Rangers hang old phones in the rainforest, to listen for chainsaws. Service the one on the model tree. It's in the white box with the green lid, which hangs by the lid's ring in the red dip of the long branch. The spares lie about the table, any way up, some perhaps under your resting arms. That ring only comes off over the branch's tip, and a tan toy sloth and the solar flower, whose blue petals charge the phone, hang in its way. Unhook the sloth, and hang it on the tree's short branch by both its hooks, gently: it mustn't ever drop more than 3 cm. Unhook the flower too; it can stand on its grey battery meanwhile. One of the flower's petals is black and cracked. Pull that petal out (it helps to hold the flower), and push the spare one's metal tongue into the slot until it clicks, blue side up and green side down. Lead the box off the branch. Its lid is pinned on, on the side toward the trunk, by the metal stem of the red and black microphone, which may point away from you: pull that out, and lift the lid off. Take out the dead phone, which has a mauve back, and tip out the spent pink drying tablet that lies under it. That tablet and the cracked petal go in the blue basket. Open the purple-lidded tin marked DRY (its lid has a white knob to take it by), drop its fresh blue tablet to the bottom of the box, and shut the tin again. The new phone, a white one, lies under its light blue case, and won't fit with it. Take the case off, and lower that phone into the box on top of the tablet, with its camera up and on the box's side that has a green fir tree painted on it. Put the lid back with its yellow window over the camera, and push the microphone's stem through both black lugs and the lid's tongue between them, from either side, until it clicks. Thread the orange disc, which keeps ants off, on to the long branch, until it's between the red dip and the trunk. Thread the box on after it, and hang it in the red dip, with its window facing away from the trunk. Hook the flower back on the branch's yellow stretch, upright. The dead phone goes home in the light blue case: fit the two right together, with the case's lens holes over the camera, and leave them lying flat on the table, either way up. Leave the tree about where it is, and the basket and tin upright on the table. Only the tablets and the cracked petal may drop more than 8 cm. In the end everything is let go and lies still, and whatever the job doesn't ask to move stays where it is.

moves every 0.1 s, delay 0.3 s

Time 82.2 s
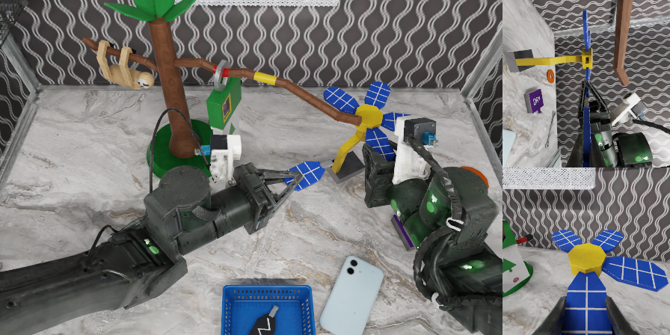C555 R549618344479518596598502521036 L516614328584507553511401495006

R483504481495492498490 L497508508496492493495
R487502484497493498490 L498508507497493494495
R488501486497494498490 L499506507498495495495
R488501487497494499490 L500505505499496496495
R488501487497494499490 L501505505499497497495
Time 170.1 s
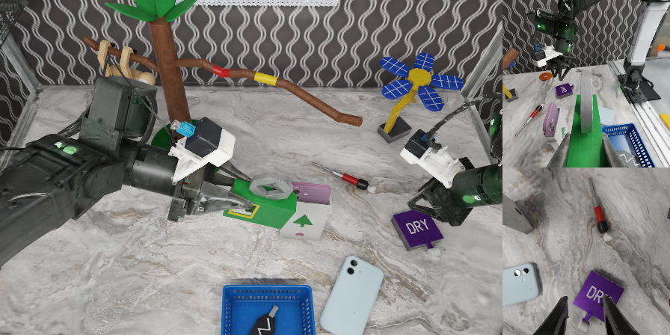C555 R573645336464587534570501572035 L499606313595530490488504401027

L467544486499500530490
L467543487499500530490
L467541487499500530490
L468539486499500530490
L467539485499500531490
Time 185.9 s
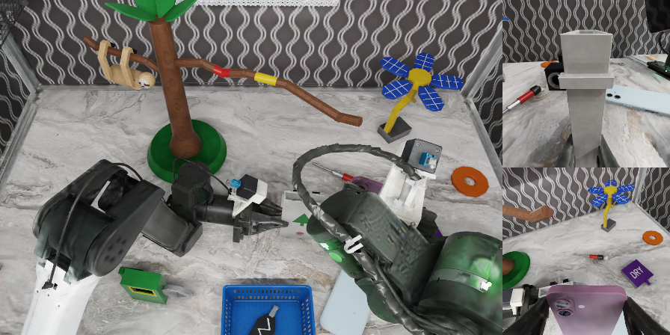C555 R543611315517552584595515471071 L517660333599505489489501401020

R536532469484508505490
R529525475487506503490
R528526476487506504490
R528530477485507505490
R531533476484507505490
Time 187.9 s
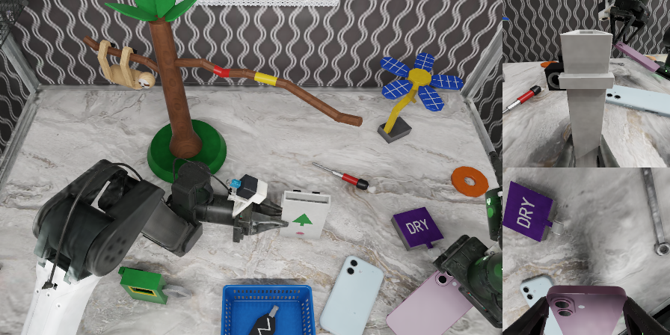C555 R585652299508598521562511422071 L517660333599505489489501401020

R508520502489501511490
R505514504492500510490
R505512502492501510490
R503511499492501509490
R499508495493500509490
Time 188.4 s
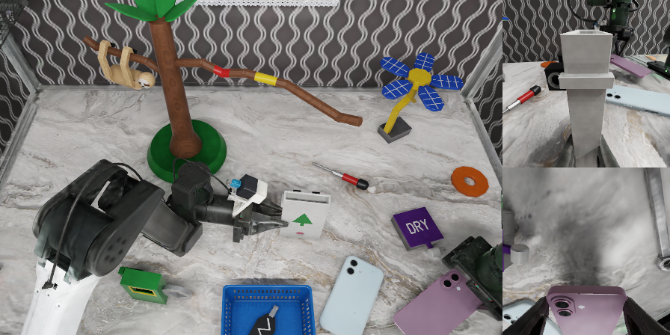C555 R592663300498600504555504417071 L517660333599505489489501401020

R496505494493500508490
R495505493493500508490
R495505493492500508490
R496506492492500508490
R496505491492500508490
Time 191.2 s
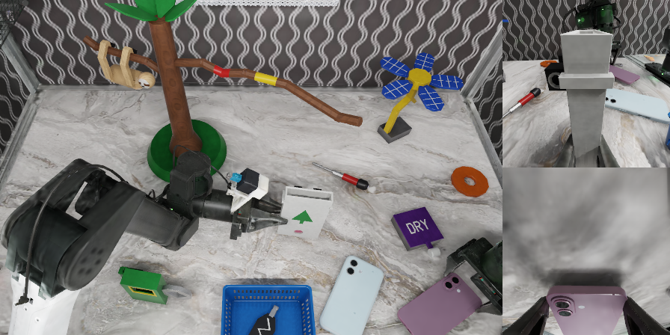C555 R596673302484598491551500414071 L516651332599511489489502401020

R498504497 L479488483511502510490
R498504497 L475478479516503511490
R498503497 L470473474519504514490
L466472470521505516490
L464475468521505518490
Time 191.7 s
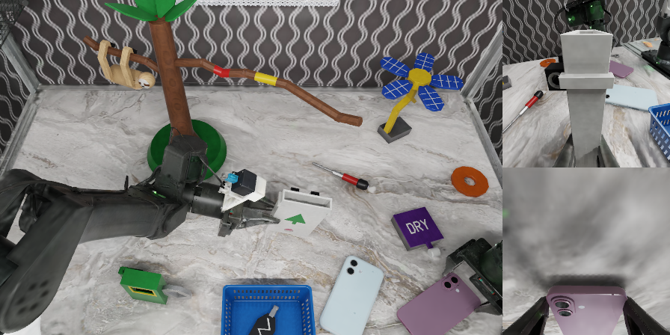C555 R596674302484598492551501414071 L512645328597524490487513402020

L466480469520505519490
L468483472520505520490
L472484477521505519490
L476483480521505519490
L480484483522505518490
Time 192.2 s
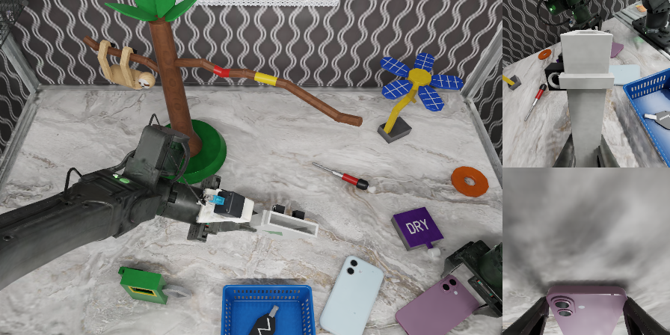C555 R596675301483598491551501414071 L501637318589546496479533408020

L483484484522505518490
L485486487522505518490
L487487491522505517490
L488488495523504517490
L489488497523504517490
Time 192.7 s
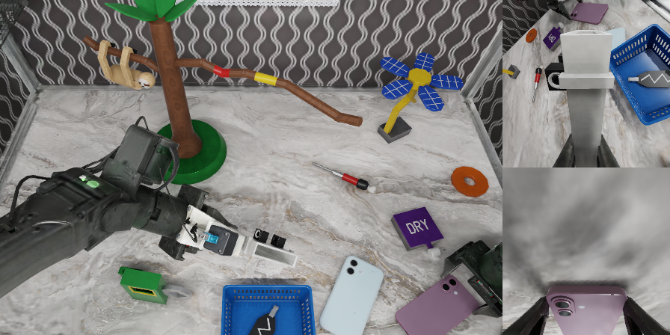C555 R596675301483598491551501414071 L492635312573568507464547419020

L489488498524503517490
L489488499524503517490
L491486499524502516490
L492485499524501516490
L495483498524500515490
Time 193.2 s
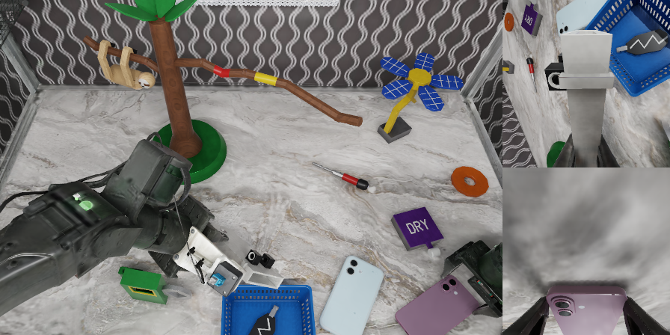C555 R596675301483598491551501414071 L488636308555581522446554435020

L497480498525498515490
L498478499525497515490
L498476501526496514490
L498473503527496513490
L499470504527495512490
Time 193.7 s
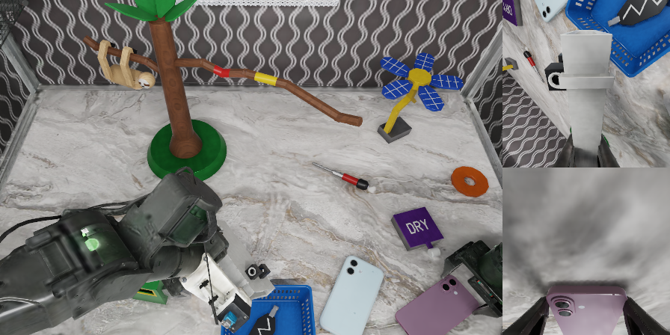C555 R596675301483598491551501414071 L488634305537583542430554454020

L501472502527495512490
L503474501527495513490
L503479499527494513490
L502481499526493513490
L499481502521493507490
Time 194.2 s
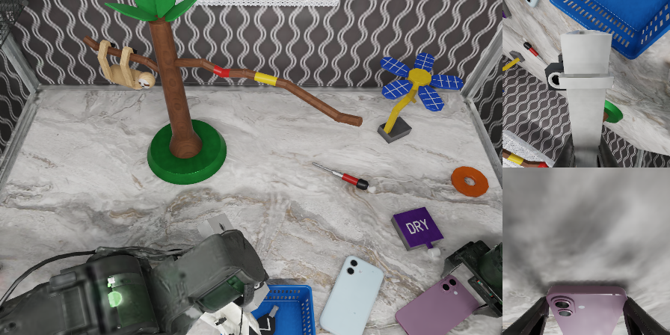C555 R596675301483598491551501414071 L490630301522574564418549471020

L498479504520493505490
L498479503518494504490
L499481501518495505490
L500484500515496504490
L499483500515495504490
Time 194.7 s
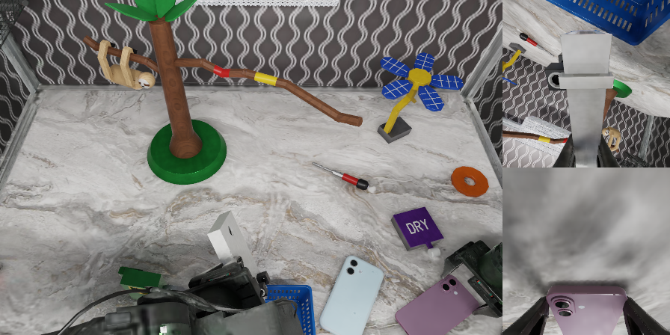C555 R596675301483598491551501414071 L493629299511560579410539482020

L499482500516495504490
L500483499516496504490
L498484501513496502490
L495484503510496500490
L495483504507496499490
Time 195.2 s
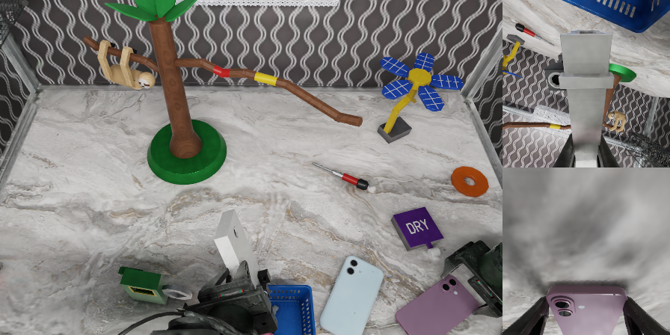C555 R596675301483598491551501414071 L495629297505549587406533487020

L496484503506497499490
L497485503506498498490
L497487503505498499490
L497489502504498499490
L498492501503499499490
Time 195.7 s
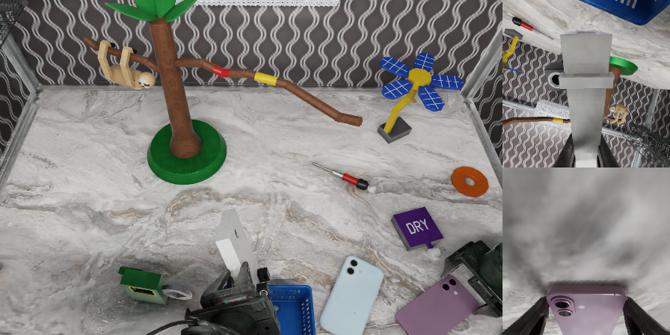C555 R596675301483598491551501414071 L495628297503544590406532488020

L498495501
L499498500
hold
hold
hold
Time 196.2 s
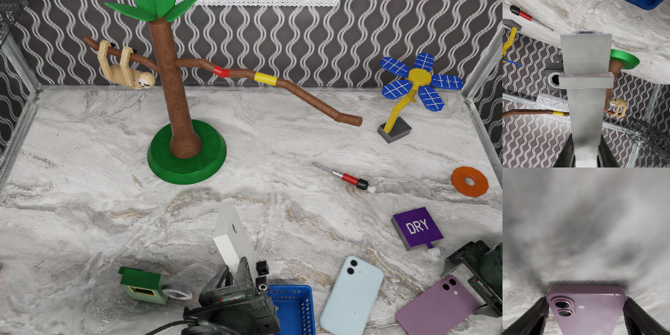C555 R596675301483598491551501414071 L495625297502540592406532488020

R500500501501500501518
R500500501501500501518
R501500500500500501516
hold
hold
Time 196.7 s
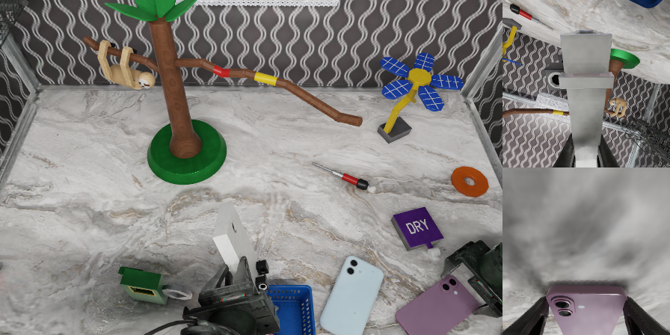C555 R596675302483598492551501414079 L494625297502540592406533488020

hold
R502483501 L501489502497500497490
R504467503500499500500 L502477504494500495490
R504453506502494499460 L505480506489500490490
R500448506503489499460 L507489508485500487490
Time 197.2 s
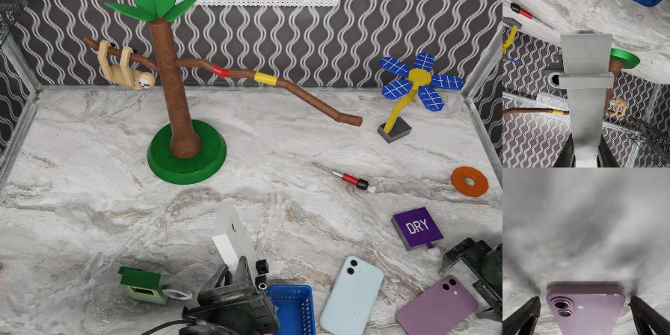C555 R596674301483598492551501414087 L494624297502540592407533488020

R496456500501487500475 L505504508484500489490
R492470498500483499500 L509513508481501487490
R490481499501478499500 L515515508479502483490
R489489502502474497500 L518514510478502479490
R492492507505473496500 L519513509477503477490
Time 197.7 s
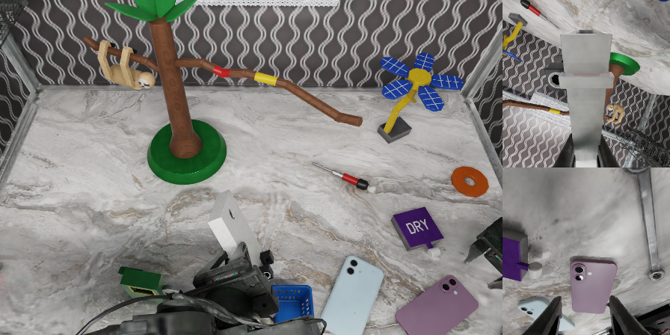C555 R598658306486599497557506418046 L494619300505549587411542482020

R494495510507472495500 L522513508477504476490
R495496512508472495500 L523514507476504475490
R496498513508471495500 L524515506476504475490
R495500514508471495500 L524516506476504474490
R495502514508471495500 L525515505476504473490
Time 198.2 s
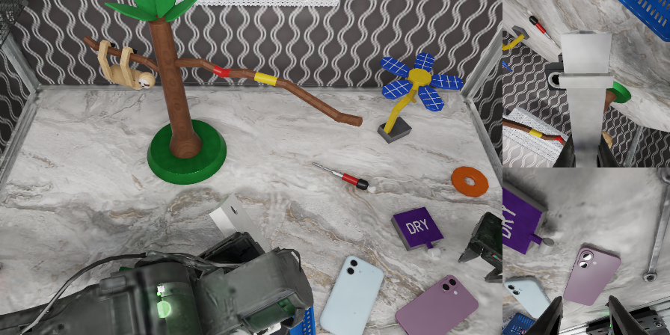C555 R594655306488599497578508438045 L496624305515566574421553469020

R495504514509471495500 L526513505476504473490
R494505513509471495500 L528510505476504472490
R494506514509471494500 L530509505476504471490
R494506515509471494500 L530512506476504472490
R494507516510471494500 L531515505475505472490
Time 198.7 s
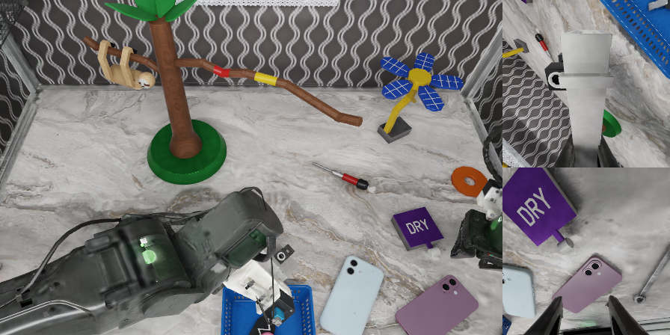C555 R592655311492600502595508469045 L498630310530577556435559453020

R495508516510472495500 L531514505475505472490
R495508516510472495500 L530511505476505471490
R495506516510473495500 L531508505476505470490
R494506516510475496500 L530506505476505470490
R495503513508482497500 L530505506476506470490
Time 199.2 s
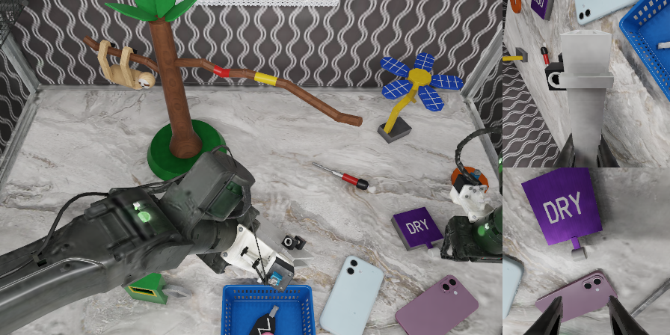C555 R590658314494599508600506502045 L501635315548579538452559436020

R496501511506489498500 L529503505476506470490
R496499509504494499500 L528503505477506469490
R495499507503496500500 L527501504477506469490
R496500506503497500500 L526500504477506469490
R496500506503498500500 L525498504477507469490
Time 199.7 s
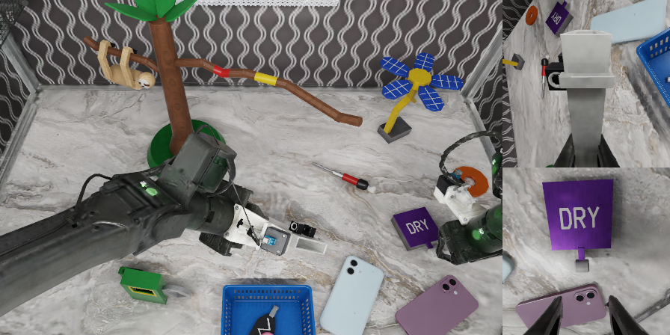C555 R589660317495599513597501524045 L506641320566572520469551420020

R496500505 L523496504477507468490
R497500502 L521496504477507468490
L519495504477507469490
L518494504478508469490
L517492503479508469490
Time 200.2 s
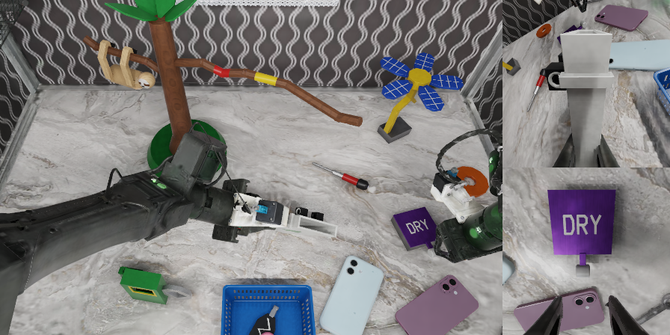C555 R589660318496599516596500527045 L511647325583556507484535408020

L514492503479508469490
L512495502481508470490
L509497501483508472490
L505498498489509477490
L502497494495510483490
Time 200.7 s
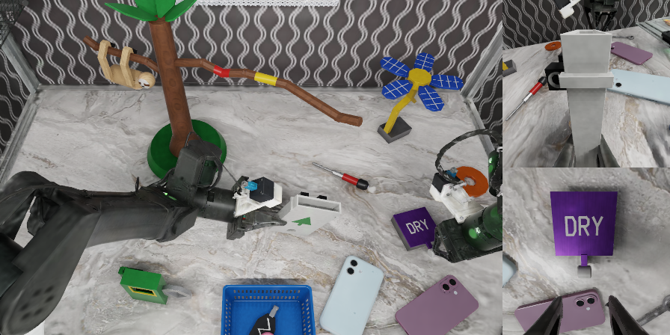C555 R588660318495599516596500527045 L516653331595532499495512401020

L499496492500510487490
L498496492503509490490
L497500492504509493490
L497501492503508494490
L497502493503508495490
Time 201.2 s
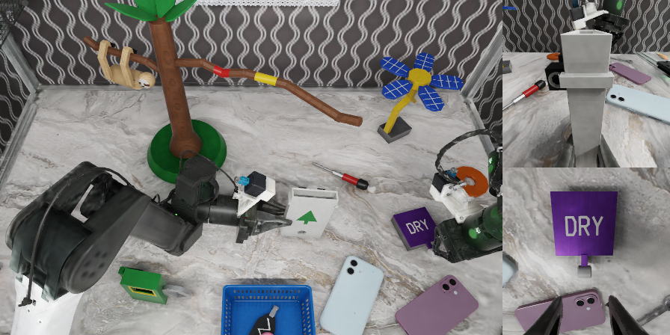C555 R588659318495599516596500527045 L519657333599513496497497400020

L496504493503508496490
L496507493503508496490
L497507493503508496490
L497506494503508496490
L497505494502507497490
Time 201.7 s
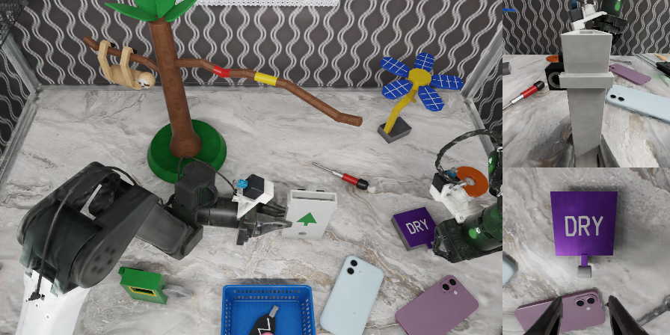C555 R588659318495599516596500527045 L519659333599511496496498400020

L496505494501507498490
L496505494500507498490
L496505494500507498490
L496505494500507498490
L497504494500506498490
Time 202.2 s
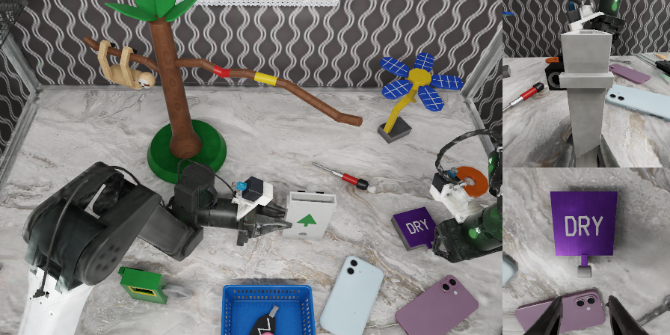C555 R588659318495599516596500527045 L519659333599510495495500400020

L497504494499505499490
L498503494499504500490
L499503495
L500502496
L501502498
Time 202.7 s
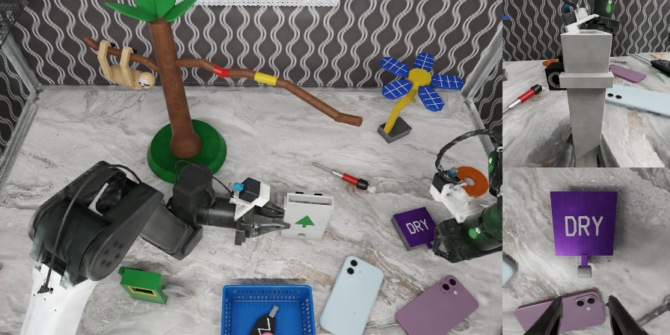C555 R588659318495599516596500527045 L518659332599507491491502400020

L501502499
L500502499
L501502499
L500502499
L500502499
L500502499
L500502499
L500502499
L500502500
L500502500
R499510502 L500502500
R499518503 L500502500
R499522505 L500502500
R499522508 L500502500
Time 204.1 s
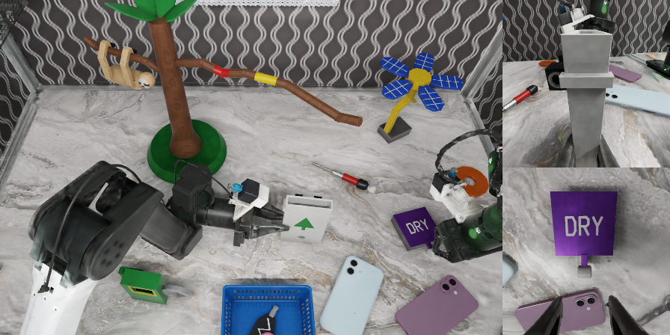C555 R588660318495599516596500527045 L518660331599507489489501401020

R500520510 L500502500
R500517510 L500502500
R500514509 L499502501
R500513509 L500502501
R500513507 L500502500
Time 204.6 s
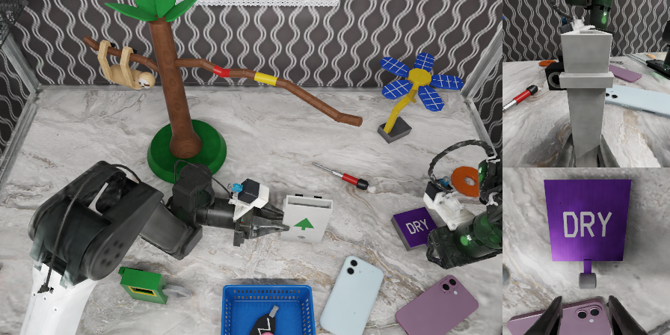C555 R588666318495599515596501527045 L518660331599507489489502401020

R500514507 L500502500
R500514506 L499502500
R500511506 L499502501
R501508505 L500502500
R501505504
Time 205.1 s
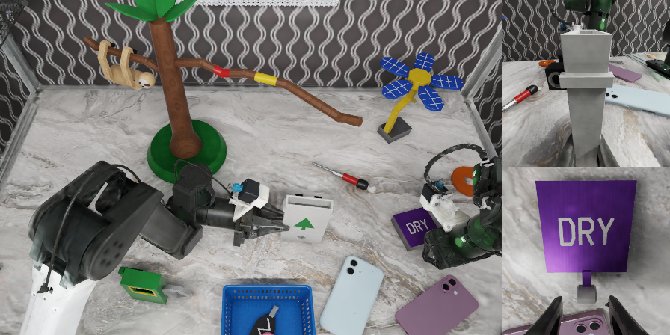C555 R587669319495599516596501527045 L518660331599507489489502401020

R500505503
R500505503
R500505503
R500505502
R501503501
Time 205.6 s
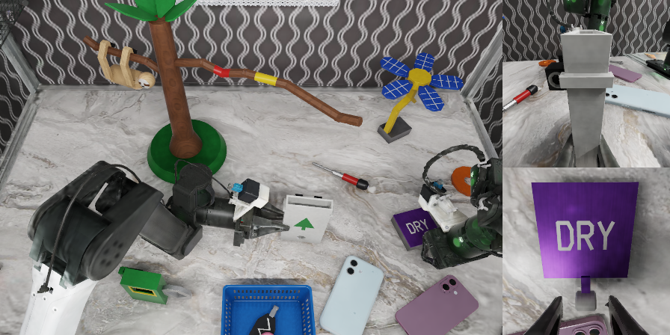C555 R587671320495598517596500527045 L518660331599507489489502401020

hold
hold
hold
hold
R500501500499500500464
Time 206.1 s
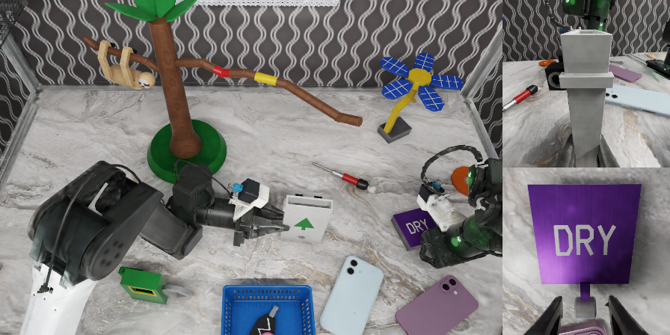C555 R587672320495598516596501527045 L518660331599507489489502401020

R500501500499500500464
R500500500499500500481
R501499500500500500492
R501500500500500500492
R501500500500500500492
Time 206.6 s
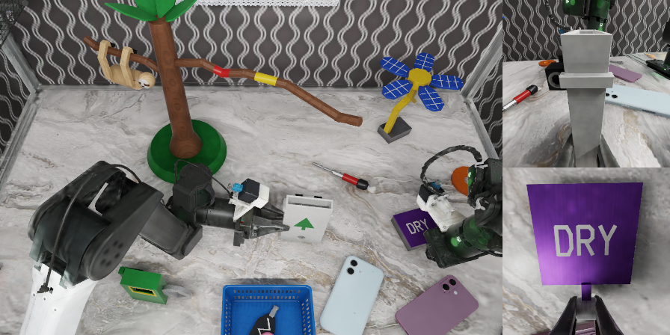C555 R587672320495599516596501527017 L518660331599507489489502401020

R501494499
R501488499
R502483498
R502478498
R500472501
R499467503
R498464507
R498463510
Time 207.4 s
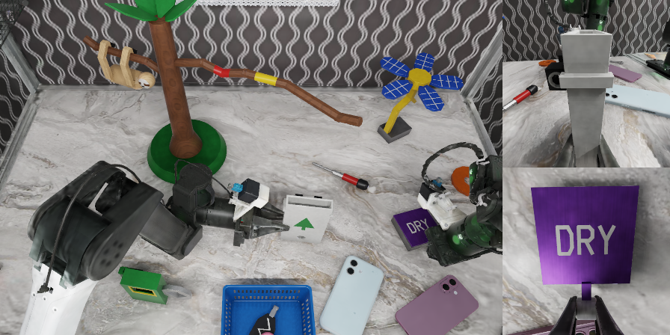C555 R587670320495599515596501527018 L518660331599507489489502401020

R496464514
R495466516
R494470518
R494476518
R494479519
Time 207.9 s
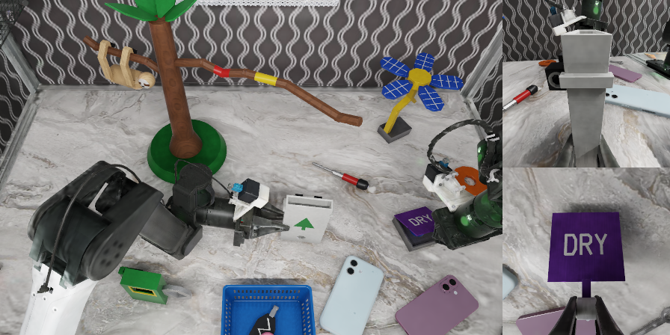C555 R587659325494599516596501528018 L518660331599507489489502401020

R493480521
R493483523
R493484524
R493487525
R492489527
